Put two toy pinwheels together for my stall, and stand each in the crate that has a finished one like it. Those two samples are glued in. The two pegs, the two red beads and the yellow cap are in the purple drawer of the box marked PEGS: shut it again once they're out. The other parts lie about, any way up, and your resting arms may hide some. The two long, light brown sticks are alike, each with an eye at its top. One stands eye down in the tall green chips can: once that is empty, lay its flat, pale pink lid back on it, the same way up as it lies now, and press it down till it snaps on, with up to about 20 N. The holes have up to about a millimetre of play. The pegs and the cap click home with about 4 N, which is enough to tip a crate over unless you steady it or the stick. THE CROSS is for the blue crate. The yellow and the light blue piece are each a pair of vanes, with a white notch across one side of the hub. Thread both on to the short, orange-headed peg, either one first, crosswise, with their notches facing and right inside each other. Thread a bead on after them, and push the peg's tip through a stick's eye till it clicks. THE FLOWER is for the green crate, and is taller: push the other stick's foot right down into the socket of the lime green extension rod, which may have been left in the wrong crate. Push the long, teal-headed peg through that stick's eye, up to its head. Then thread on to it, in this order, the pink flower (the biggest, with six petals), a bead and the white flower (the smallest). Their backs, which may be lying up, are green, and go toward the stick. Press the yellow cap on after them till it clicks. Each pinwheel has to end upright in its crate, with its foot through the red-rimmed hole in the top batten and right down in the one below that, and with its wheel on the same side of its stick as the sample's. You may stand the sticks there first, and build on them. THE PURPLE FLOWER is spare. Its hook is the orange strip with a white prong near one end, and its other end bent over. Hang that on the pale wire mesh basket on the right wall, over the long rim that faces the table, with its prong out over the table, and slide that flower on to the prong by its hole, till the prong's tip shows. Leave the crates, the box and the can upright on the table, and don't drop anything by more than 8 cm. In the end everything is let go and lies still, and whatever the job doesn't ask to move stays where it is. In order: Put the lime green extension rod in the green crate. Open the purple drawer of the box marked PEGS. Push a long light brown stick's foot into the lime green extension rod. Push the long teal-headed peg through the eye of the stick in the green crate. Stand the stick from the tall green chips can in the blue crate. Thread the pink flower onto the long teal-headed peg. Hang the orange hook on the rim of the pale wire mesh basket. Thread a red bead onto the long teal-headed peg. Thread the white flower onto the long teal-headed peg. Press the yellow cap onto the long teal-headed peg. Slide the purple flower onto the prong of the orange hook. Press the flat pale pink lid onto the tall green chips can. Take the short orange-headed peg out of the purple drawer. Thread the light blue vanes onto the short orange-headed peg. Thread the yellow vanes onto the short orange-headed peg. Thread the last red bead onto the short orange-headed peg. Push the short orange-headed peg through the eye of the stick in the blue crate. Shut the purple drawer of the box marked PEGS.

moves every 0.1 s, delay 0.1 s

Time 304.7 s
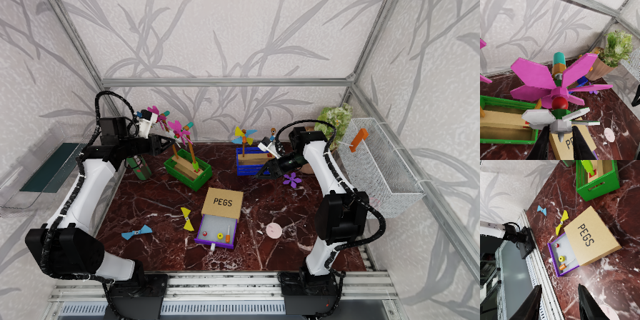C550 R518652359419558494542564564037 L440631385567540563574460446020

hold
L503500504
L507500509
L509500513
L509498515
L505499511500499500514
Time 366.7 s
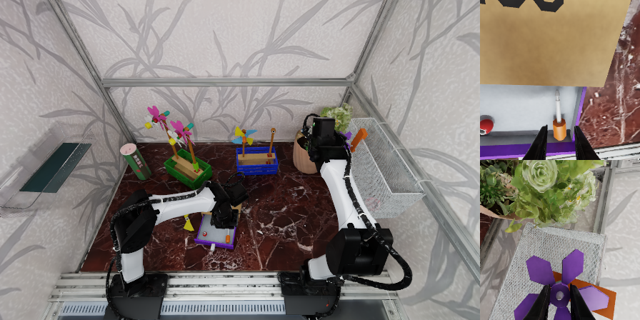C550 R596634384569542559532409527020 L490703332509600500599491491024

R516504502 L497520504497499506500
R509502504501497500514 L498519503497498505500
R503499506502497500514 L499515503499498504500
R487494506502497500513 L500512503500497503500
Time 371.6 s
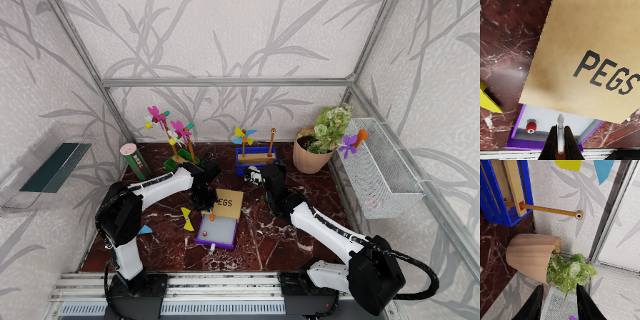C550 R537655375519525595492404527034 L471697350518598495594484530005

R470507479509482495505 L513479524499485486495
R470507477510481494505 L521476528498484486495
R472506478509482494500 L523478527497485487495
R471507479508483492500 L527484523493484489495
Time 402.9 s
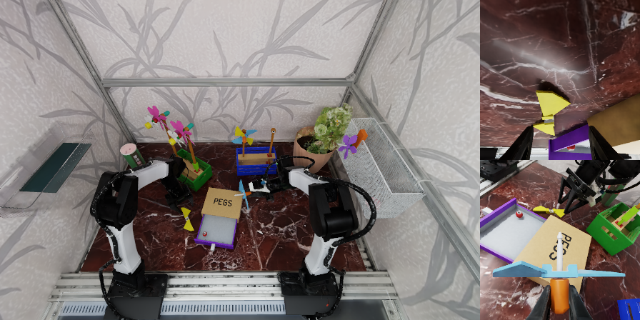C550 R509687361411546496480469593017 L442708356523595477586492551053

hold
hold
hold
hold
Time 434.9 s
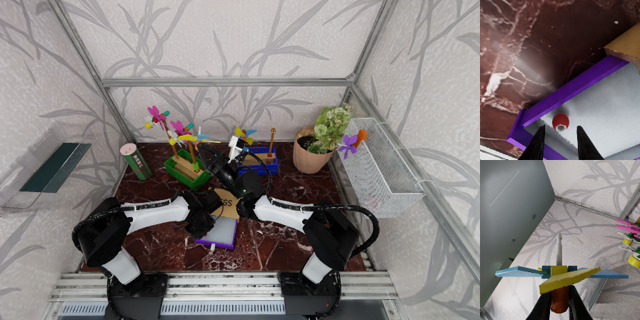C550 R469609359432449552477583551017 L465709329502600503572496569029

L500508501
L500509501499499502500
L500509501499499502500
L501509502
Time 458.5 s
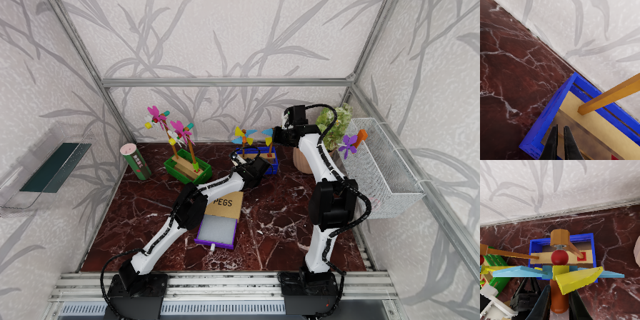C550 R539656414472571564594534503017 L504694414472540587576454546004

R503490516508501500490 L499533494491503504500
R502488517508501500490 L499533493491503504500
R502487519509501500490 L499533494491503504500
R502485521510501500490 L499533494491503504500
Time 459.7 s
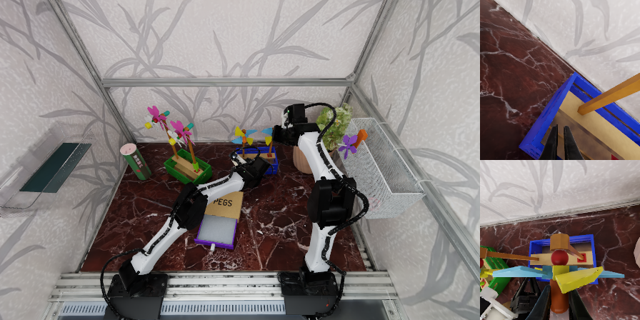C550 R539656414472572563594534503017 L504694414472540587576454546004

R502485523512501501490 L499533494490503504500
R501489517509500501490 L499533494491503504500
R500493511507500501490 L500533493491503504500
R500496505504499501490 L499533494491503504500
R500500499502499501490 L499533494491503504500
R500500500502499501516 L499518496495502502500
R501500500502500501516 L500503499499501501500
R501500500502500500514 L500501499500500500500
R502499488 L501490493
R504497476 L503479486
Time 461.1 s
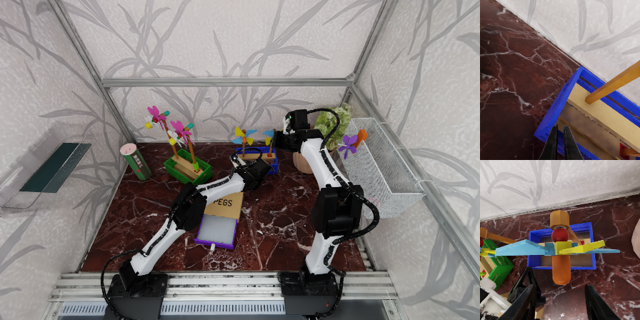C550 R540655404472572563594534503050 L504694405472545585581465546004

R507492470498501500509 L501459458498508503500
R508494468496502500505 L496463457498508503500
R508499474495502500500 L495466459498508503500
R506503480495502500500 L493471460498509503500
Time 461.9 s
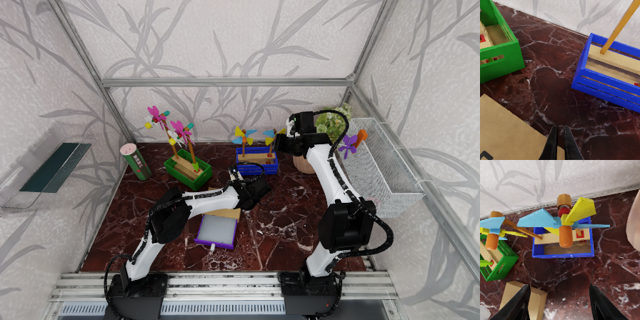C550 R541652396472573562594534503059 L498691378478553582593486534007

R503502494 L488478466500510500500
R503500495 L497474477502507497500
R502499497 L497474478503508496506
R502499499 L494478476503509496506
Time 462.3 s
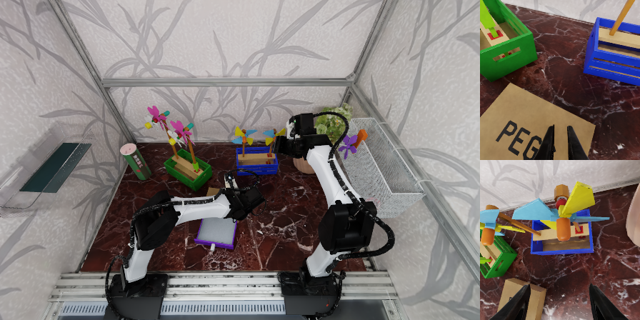C550 R541652394472574561594534502059 L493690368482556581596492526013

L484484468501512499500
L494479479503509496500
L497478481503510494506
L495482480503512493506
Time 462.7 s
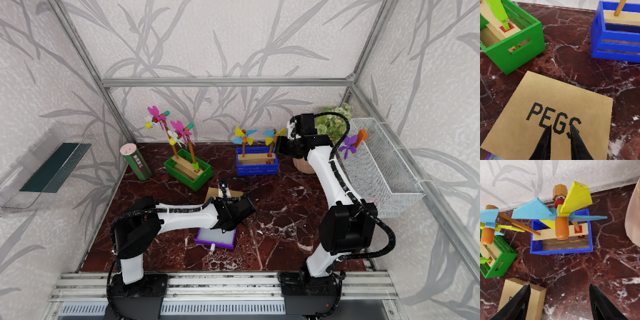C550 R542652394472574561594534502059 L486691359488558580599498517018

L487487471502514495500
L488486468503517494506
L491484470504518492506
L494485474504517492500
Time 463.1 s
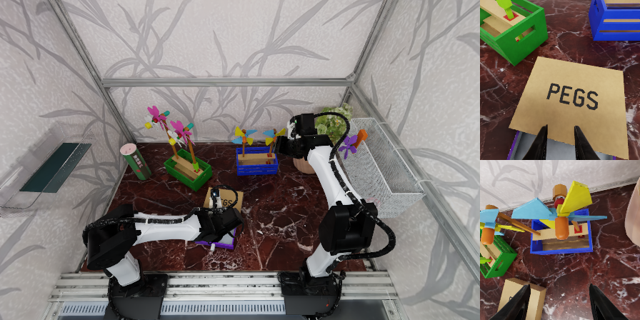C550 R542652394472574561594534502059 L477694347499561579600501501027

L496488474502517493506
L499491472501518493506
L500493472500516494500
L506495469497513497506
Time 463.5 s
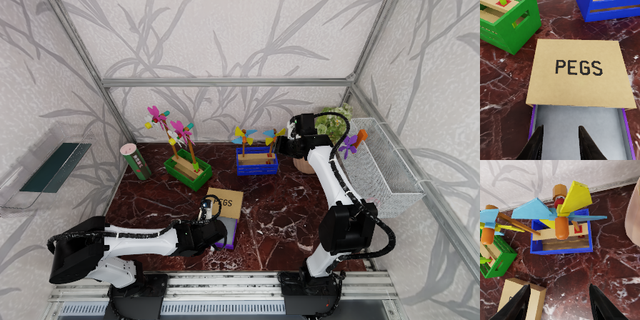C550 R542652394472574561594534502059 L471696336512564576599501484032

L514495466494510499506
L514498465493508501500
L510500463492503501505
L508502463492498499505
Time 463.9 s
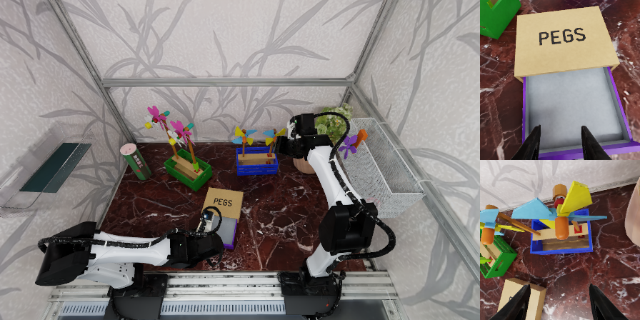C550 R542652394472574561594534502059 L473699324518571569596504471040

L506504463492496499500
L503500476494494497500
L502502483496493496500
L502504487497493496500
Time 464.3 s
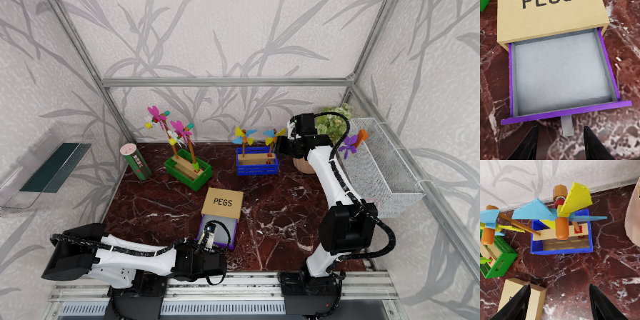C550 R542652394472574562594534502059 L473703314514577563596506471043

L504506487498494496500
L506505488498495495500
L507500493499495494500
L507500498500496494500
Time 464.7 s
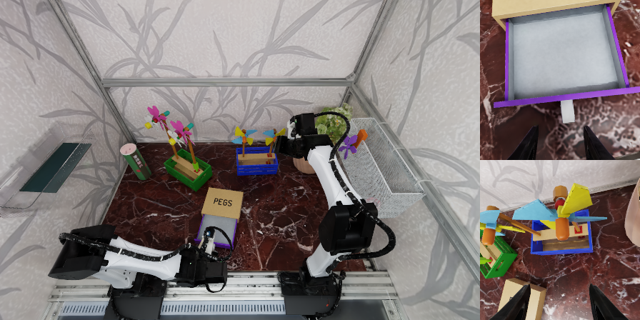C550 R542652394472574562594534502059 L472707310511579560597506475043

L507500501501497494500
L508501502502498495500
L507503502502499495500
L508503503502499495500
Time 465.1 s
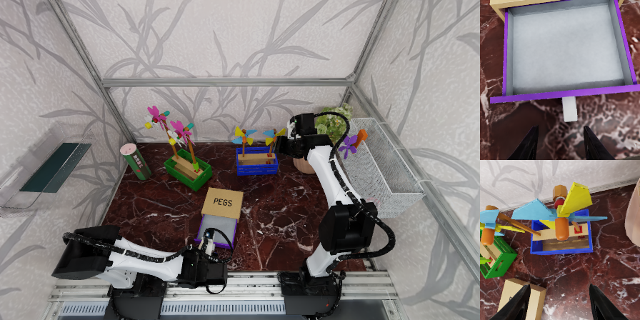C550 R542652394472574561594534502059 L472709310510579560597507476043

L508503503502499494500
L509500503502499494500
L510497502502499494500
L510494502502499495500
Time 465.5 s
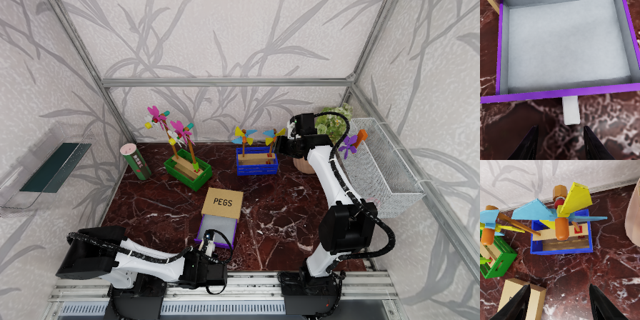C550 R542652394472574561594534502059 L472712310510579560597506476043

L509494502502499495500
L509493502502499495500
L509493502502499495500
L508493502502499495500
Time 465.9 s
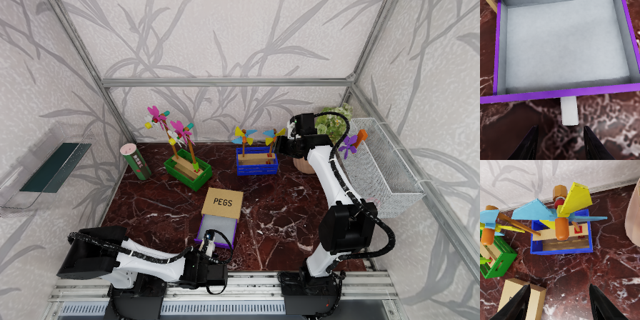C550 R542652394472574561594534502059 L472712310511579560597505476043

L507493503502499496500
L506493503502499497500
L504494503502500498500
L503495502
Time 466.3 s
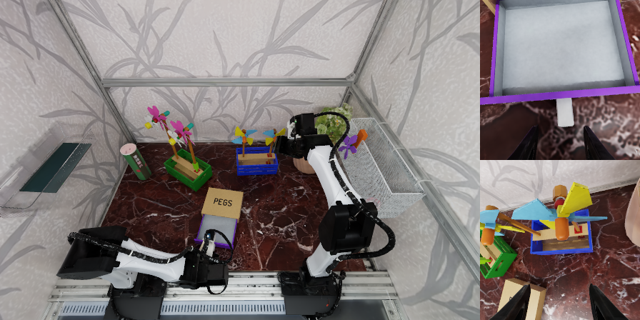C550 R542652394472574561594534502059 L473711310512578561597503477043

L501497501
L500498500
hold
hold
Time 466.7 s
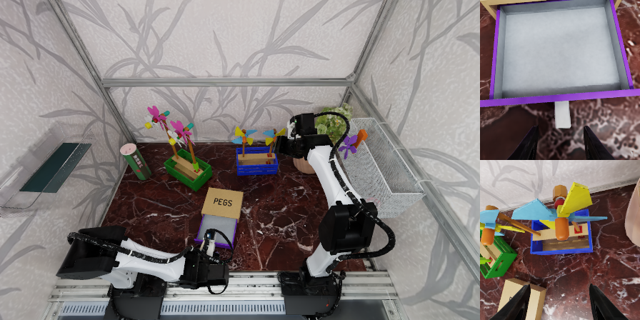C550 R542652394472574561594534502059 L474710310513578562597502477043

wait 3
L501501506500497500500
L502501512500495500500
L504502516500493500500
L503504520499491501500
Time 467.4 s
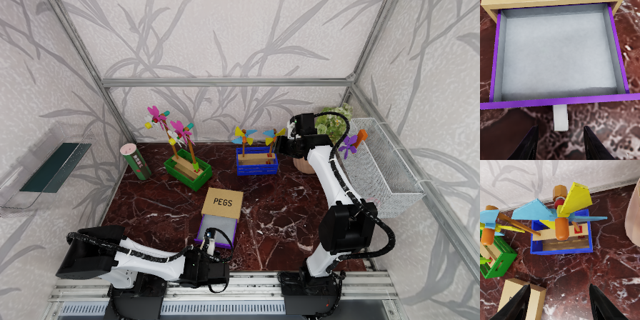C550 R542652394472574561594534502059 L475709312512577562598500480043

L504506528500489502500
L505505537500486501500
L504505531500489501500
L504505534500489500500
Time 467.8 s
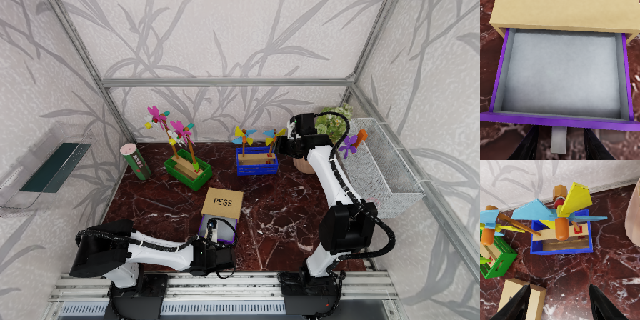C550 R542652394472574561594534502059 L477709323504577563600500494043

L504505534500489500500
L504505532500489500500
L503505530500490500500
L502505525500491500500
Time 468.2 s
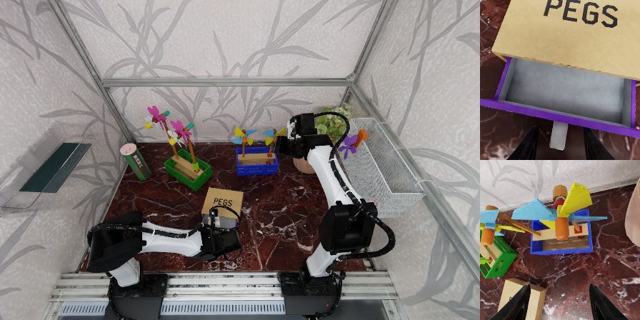C550 R542652394472574561594534502059 L479709332498577564600499505043

L502505524499492500500
L502506522499492500500
L501506518499493500500
L500507514499495501500
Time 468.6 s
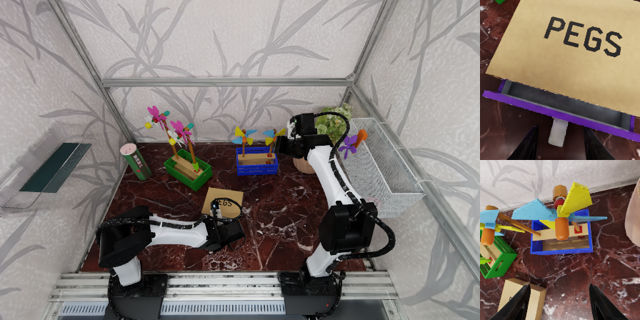C550 R542652394472574561594534502059 L480709339494577564599497512043

L499507511499496500500
L499507511499496500500
L499507511499496500500
L500507512499496500500
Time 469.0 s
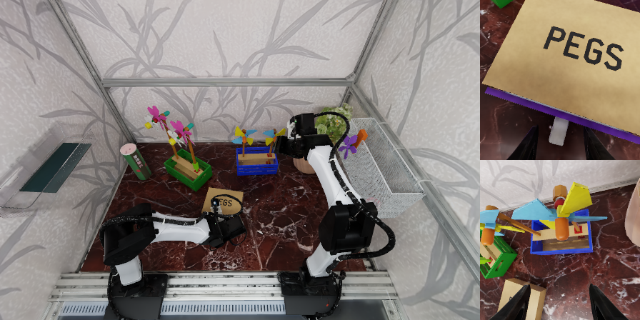C550 R542652394472574561594534502059 L480709341493577564599497515043

L500507511499496500500
L500507511500496500500
L500508511500496499500
L500508511501496498500
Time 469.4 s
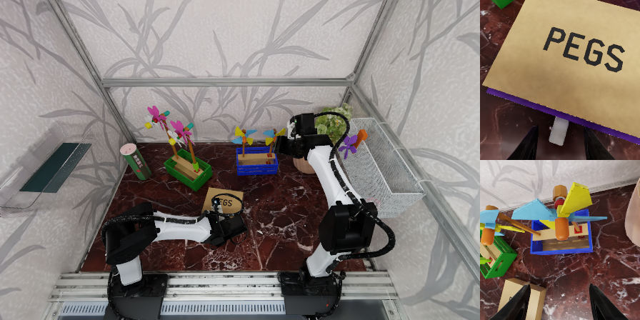C550 R542652394472574561594534502059 L480709341491577563599499515043

L500507511501496498500
L500507511501496498500
L500506511501496498500
L501503510502497498500
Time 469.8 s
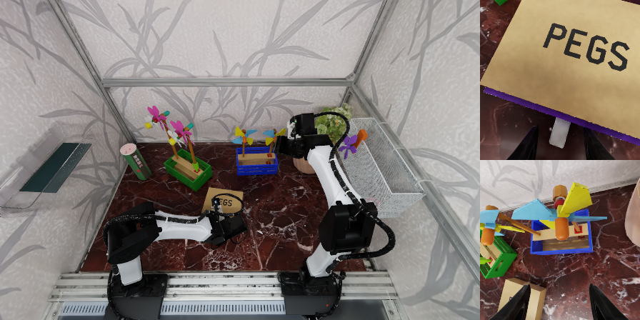C550 R542652394472574561594534502059 L480710342491578562599499516043

L501503510502497498500
L501503510502497498500
L499495500502497498500
L498486491502497498500
L496475483502497499507
L494463476502498499507
L493456472501499499509
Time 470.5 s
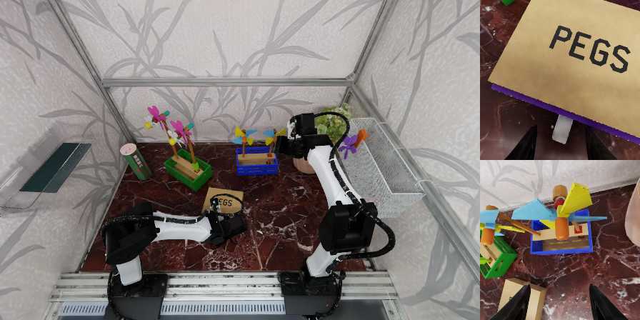C550 R542652394472574561594534502059 L480705339491577563598496519049

L489455472500499501505
L487472479499499503500
L486487486499499505500
L487498491498499505500
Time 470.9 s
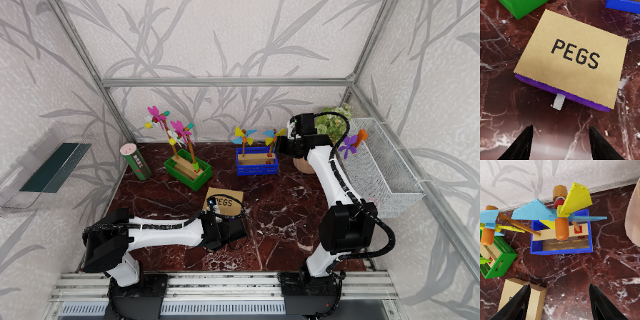C550 R542652394472574561594534502059 L480694334493577564598492519054

L490500493498500505500
L493500494499500503500
L495500494499501503500
L497500495
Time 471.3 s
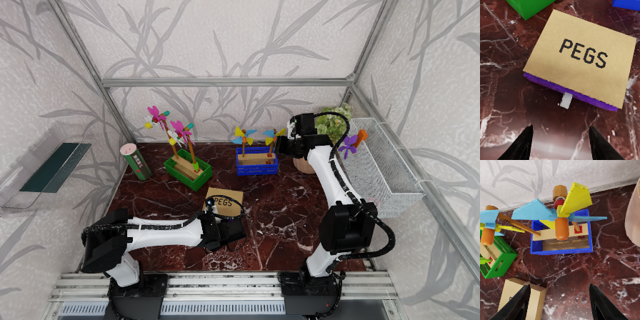C550 R542652394472574561594534502059 L478694333491577563598495520054

L498499496
L498499498
hold
hold
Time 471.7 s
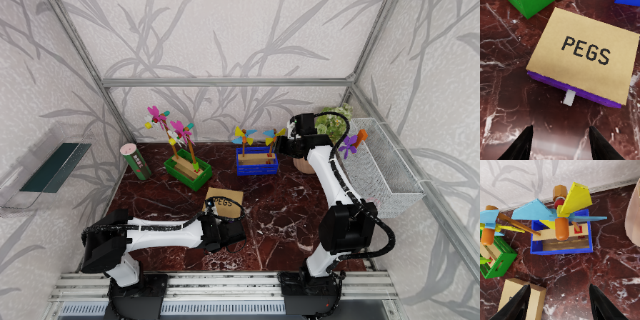C550 R542652394472574561594534502059 L477694332490577563598497519054

hold
hold
hold
hold
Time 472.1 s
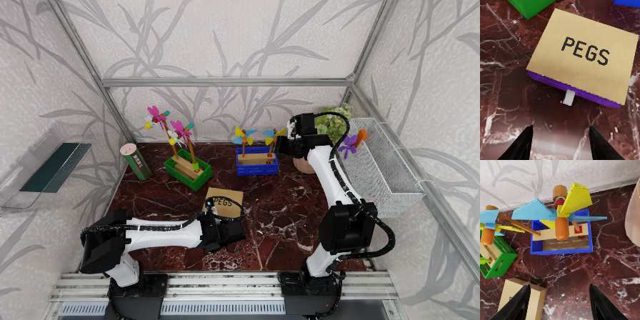C550 R542652394472574561594534502059 L478694332490577563598497519054

hold
hold
hold
hold
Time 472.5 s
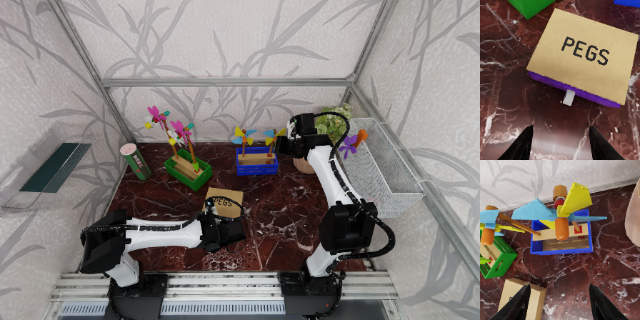C550 R542652394472574561594534502059 L478694332490577563598497519054

hold
hold
hold
hold
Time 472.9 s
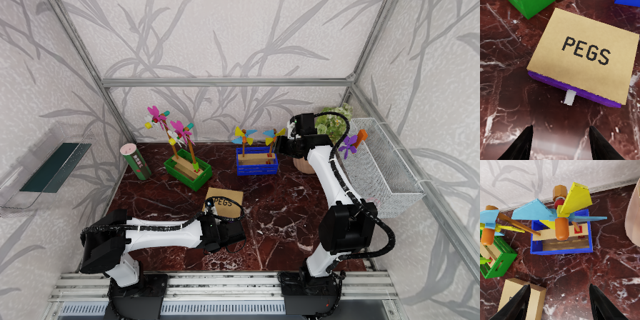C550 R542652394472574561594534502059 L477694332490577563598497519054

hold
hold
hold
hold
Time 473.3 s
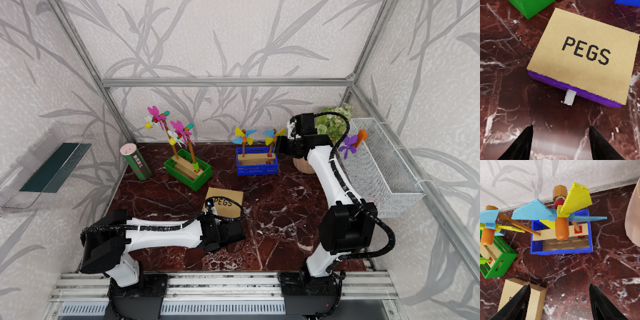C550 R542652394472574561594534502059 L477694332490577563598497519054

done
